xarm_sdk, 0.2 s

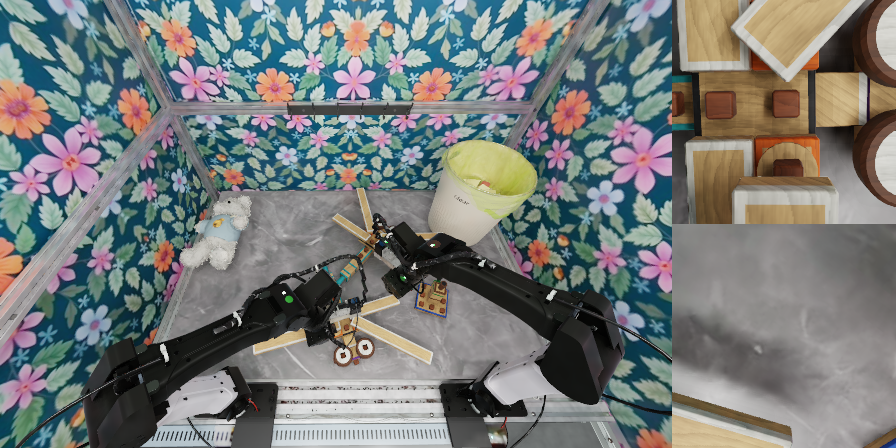R 267 -113 126, 18 12 -98, 60 -80 1, 52. L 154 77 111, 9 -36 -93, -96 -28 1, 31. Camera -46 62 799, 62 0 -78, 0 -100 0
right.set_servo_cartesian([266.5, -112.5, 126.5, 179.3, -12.5, 36.8])
right.set_gripper_position(483)
left.set_servo_cartesian([153.9, 77.1, 111.4, 179.3, -21.5, -73.7])
left.set_gripper_position(293)

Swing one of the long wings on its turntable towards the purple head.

right.set_servo_cartesian([266.6, -107.2, 130.7, 180.1, -13.8, 37.7])
left.set_servo_cartesian([152.0, 73.0, 109.2, 179.8, -24.2, -73.4])
left.set_gripper_position(0)
